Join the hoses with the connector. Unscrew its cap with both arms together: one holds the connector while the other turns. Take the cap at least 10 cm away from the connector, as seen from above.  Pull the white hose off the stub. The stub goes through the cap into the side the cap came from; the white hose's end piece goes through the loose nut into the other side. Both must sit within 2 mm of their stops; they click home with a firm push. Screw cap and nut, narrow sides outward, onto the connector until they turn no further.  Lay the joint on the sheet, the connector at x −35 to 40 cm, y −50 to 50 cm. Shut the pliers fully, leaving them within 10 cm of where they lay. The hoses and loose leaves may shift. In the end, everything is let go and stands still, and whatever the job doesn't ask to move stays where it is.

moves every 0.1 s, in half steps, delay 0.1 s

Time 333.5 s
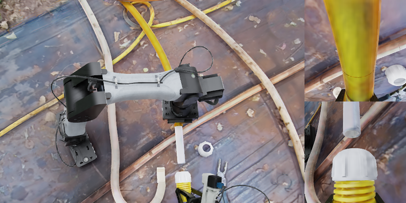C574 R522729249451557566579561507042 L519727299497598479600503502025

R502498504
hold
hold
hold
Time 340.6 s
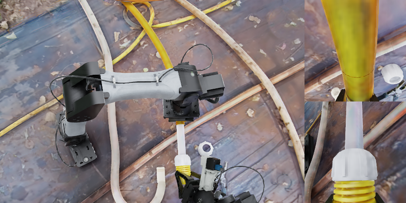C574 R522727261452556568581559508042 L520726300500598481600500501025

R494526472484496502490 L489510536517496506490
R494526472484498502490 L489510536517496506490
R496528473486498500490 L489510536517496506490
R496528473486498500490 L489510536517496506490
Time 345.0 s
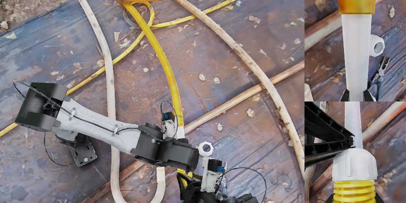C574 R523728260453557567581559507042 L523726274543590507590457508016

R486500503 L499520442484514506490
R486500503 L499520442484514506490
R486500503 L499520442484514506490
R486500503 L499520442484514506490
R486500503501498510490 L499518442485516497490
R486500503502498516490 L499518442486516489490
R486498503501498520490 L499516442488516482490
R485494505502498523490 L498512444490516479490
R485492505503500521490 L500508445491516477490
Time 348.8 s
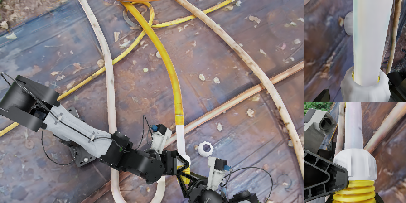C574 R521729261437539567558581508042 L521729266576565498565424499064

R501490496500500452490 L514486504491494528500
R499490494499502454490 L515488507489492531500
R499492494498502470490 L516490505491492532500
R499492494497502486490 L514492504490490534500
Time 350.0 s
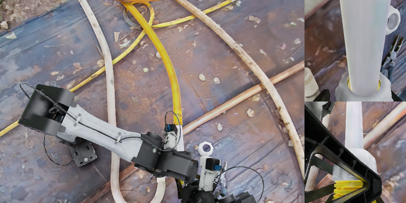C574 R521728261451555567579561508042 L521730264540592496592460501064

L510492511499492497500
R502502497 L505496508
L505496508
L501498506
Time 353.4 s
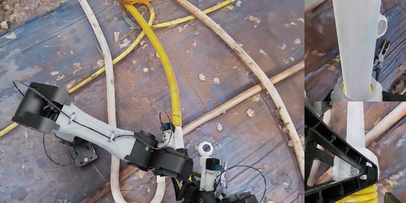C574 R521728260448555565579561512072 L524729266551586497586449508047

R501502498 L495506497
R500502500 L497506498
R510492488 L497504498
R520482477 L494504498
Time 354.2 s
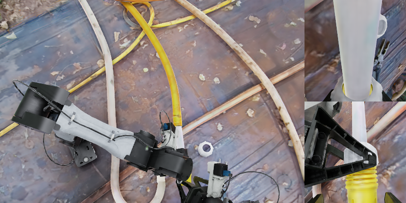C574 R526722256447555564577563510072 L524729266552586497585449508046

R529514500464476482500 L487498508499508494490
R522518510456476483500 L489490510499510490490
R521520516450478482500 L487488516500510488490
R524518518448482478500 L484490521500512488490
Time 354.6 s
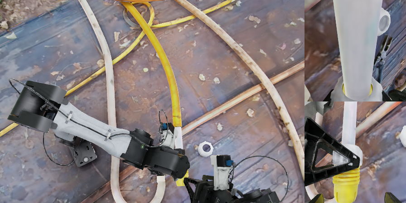C574 R531722257447569549582555512072 L522730265554584492584446503046

R530518520448488473500 L483492527503512488490
R535516523449490472500 L481494533504512486490
R539516528451496468500 L479498539506512487490
R540516533453498462500 L479502544508510488490
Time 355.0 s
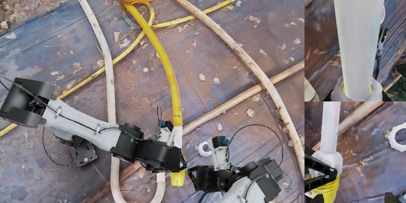C574 R534723263454585527589545510072 L520728265559579483579439497046

R542514539456500457500 L478504548509508489490
R545512544462502456500 L479508551509506489490
R539512528471506467500 L485510550512500493490
R534512525477508469500 L487512549512498496490
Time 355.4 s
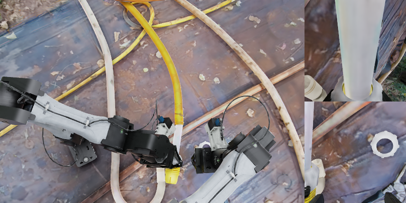C574 R538723271470595509595529507072 L517727267563573474573433489046

R533512526480508468500 L489512550512494496490
R530508534482506469500 L488510552512492493490
R525508528486506474500 L491510551510490495490
R525512521488506478500 L494512549511486498490
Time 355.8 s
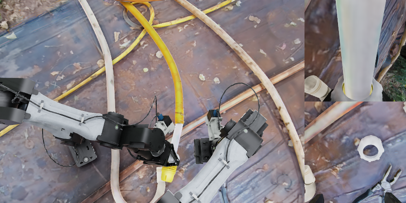C574 R541724275483599501599517505072 L515727268565570469569429484047

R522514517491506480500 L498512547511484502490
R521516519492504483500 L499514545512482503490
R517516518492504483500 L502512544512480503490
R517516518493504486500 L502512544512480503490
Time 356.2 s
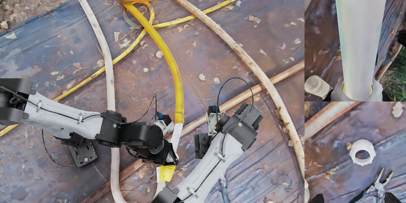C574 R542725277491600498600509503072 L514727268565569468568428483047

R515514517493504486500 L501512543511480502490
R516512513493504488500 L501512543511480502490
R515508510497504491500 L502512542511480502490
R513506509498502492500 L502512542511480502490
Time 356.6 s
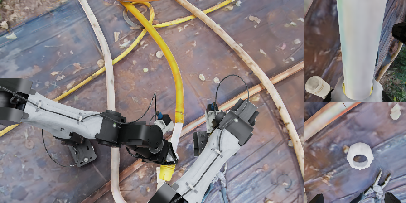C574 R543727279494600496600506502072 L514727268565569468568428483047

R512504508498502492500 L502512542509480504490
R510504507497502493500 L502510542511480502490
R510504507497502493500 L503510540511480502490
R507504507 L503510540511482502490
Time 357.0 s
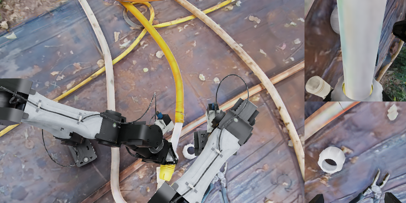C574 R543727279495600496600505502072 L514727268565569468568428483047

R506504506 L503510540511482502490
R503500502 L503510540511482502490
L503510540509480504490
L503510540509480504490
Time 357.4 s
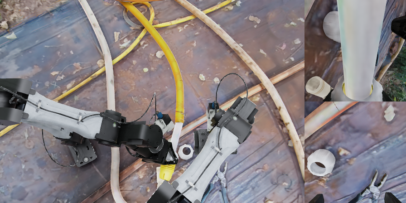C574 R544728280498600495600502501072 L514727269565569468568428483047

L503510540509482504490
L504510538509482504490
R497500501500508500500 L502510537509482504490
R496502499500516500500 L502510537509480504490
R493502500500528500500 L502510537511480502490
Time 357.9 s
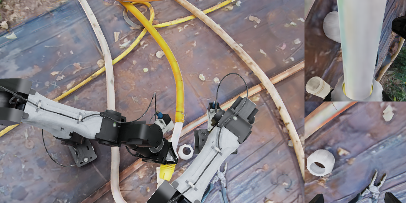C574 R544728280498600495600502500072 L514727269565569468568428483047

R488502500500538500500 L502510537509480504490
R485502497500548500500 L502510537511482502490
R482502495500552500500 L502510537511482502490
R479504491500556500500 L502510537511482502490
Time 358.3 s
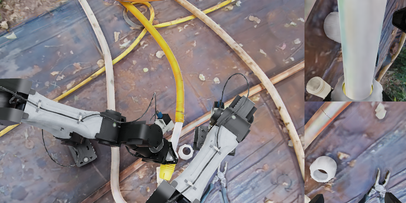C574 R544728281499600496598501482072 L514727269565569468568428483047

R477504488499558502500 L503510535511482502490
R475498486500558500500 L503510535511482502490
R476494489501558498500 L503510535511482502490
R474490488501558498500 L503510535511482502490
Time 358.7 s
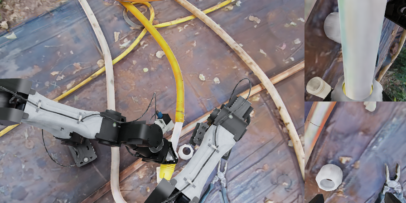C574 R542730281498600495590499456072 L514727269565569468568428483047

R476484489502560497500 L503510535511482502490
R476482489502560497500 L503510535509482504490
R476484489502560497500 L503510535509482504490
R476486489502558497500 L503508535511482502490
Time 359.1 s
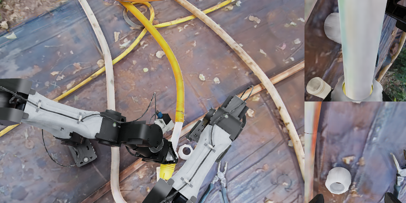C574 R540730281498600495574498432072 L514727269565569469568428483047

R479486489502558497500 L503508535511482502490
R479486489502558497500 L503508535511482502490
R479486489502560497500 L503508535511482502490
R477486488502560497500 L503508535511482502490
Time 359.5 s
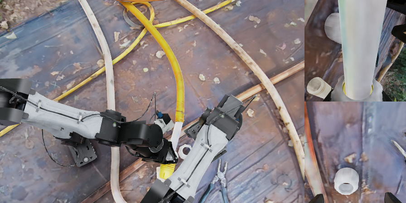C574 R538731281499600494552496415072 L514727269565569469568429483047

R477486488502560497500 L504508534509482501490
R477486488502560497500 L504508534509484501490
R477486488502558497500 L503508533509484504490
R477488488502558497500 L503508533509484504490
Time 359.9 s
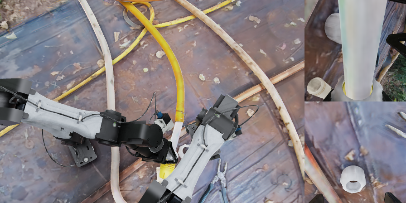C574 R536731281499600494529495404072 L514727269565569469568429483047

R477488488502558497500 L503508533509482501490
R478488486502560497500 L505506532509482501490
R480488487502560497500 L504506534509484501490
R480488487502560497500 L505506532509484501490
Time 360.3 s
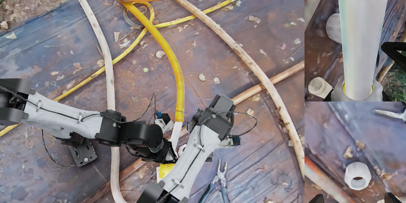C574 R534731280499600494498494400072 L514728269565570469568429483047

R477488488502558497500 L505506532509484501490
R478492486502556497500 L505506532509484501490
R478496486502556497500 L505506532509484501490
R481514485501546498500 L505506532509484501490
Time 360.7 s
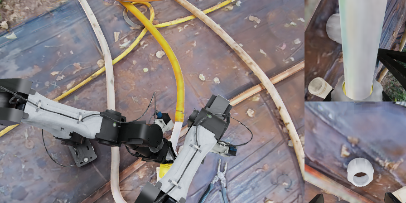C574 R532731280500600494470495405072 L514728269565570469568429483047

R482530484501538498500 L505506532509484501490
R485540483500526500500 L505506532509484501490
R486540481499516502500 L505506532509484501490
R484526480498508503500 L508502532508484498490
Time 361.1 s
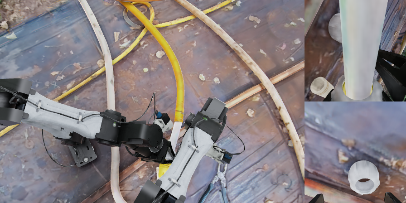C574 R531737281502600496454497411072 L513729270564571469569430483047

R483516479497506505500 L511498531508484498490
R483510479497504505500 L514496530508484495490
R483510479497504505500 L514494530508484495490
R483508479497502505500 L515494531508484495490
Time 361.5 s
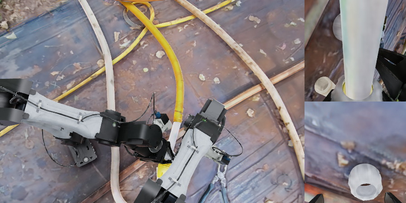C574 R532738281502600497453498412072 L512729270563571469570431483047

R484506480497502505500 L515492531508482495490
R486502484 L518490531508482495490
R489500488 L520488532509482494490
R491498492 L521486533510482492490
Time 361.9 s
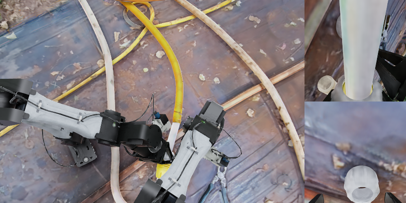C574 R531740279502600496452497412072 L511730269562572469571432482047

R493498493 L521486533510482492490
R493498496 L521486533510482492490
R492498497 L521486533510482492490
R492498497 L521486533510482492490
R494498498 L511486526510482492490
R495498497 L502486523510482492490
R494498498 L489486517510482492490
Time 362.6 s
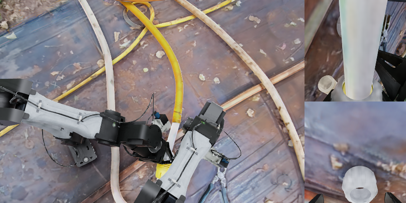C574 R531740278502600495452497413072 L511730269562572469571432482046

R496496499 L482488512509482494490
R501494503 L483492511508484495490
R502494504 L483500508506484499490
R505492503 L483504508504486501490
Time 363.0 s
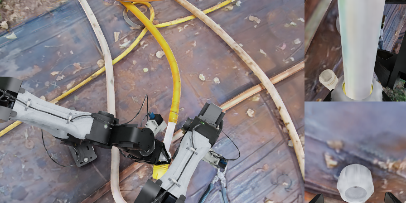C574 R529740278499600495451495413072 L508728269565570472569429483046

R505494503 L482506505504488501490
R505494503 L482506505504490501490
R505496503 L483506504505490503490
R505496503 L483506504505490503490
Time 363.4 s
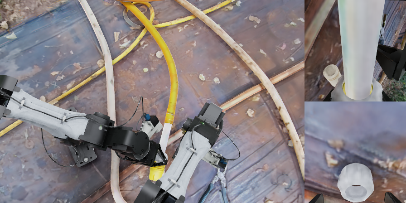C574 R529740278499600496451496413072 L506728268566570473569429484046

R506496502 L490504505504492501490
R506496502 L494504506503492499490
R505496503 L496504507504492501490
R505496503 L496504507504492501490
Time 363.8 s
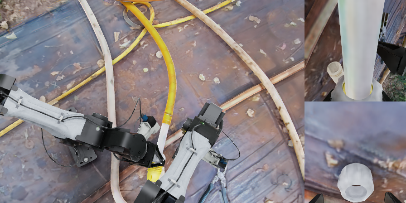C574 R529740278499600496451496413072 L504728268566570474569429484046

R506498502 L497504508504494501490
R505496503 L497504508503494502490
R505498503 L498504506503494502490
R503498502 L500504507502494501490
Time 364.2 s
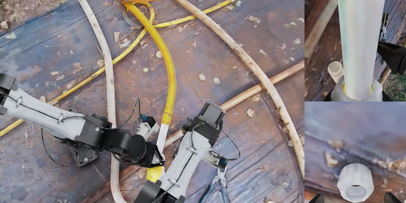C574 R529740278500600496451496413072 L504728268566571475569430484046

L502502508
L500502507
L500502507
R500506500 L500502507
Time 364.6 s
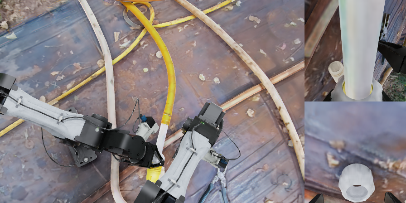C574 R529740278500600495451496413072 L504728268566571475570430485046

R498512499500496500500 L500502507
R495522497499492502500 L500502507
R493528496499492502500 L501502506
R488532490496492502500 L501502506
R483538482494492506500 L500502507
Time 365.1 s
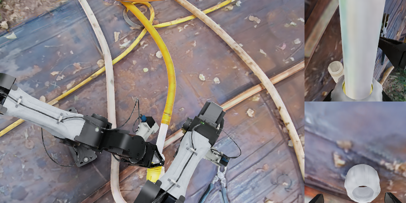C574 R530740280502600498454499411072 L504728268566571475570430485046

R483538482492492505500 L500502507
R483540482492492505500 L501502506
R483540482492492505500 L501502506
R484536480491494506500 L501502506
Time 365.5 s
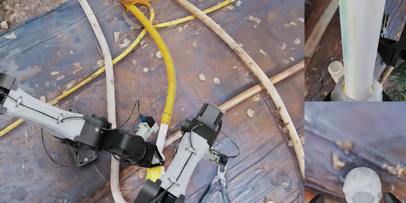C574 R530742280502600499457500410072 L504728268566571475570430485046

R486532481491496506500 L501502506
R486530481491498506500 L501502506
R486530481491498506500 L501502506
R486530481491498506500 L501502506
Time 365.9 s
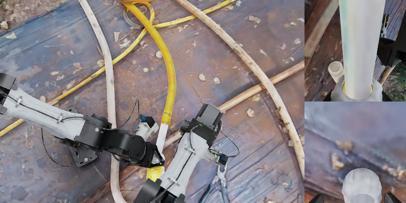C574 R530743280502600499458500409072 L504728268566571475570430485047

R486530481491498506500 L501502506
R488526485494500506500 L501502506
R491520492495500504500 L501504506
R494514494 L501502506
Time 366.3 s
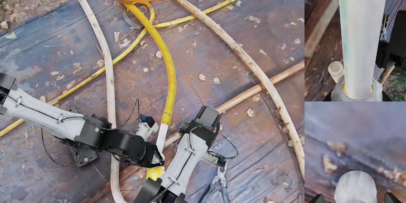C574 R529745278501600497459497409072 L504728268566571475570430485047

R497508498 L501502506
R498504499 L501502506
L501502506
L501502506
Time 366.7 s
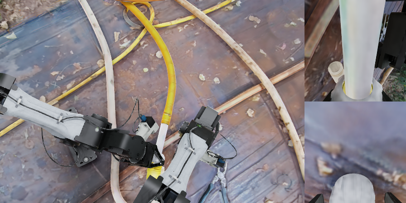C574 R528746277500600495459496409072 L504728268566571476570430485047

L501502506
R499502502500500500460 L501502506
R499504502500500500460 L501502506
R500502500500500500460 L501502506
R498502499500500500460 L501502506
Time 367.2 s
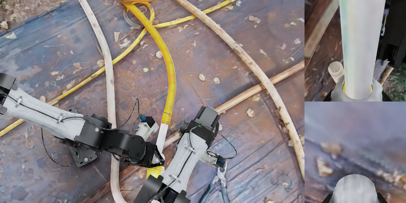C574 R528746277500600495459496409047 L504728268566571476570430485047

R500502500500500500460 L501502506
R498502499500500500460 L501502506
R501478496 L501502506
R503456492 L499502504
R509428489501496498490 L499502504
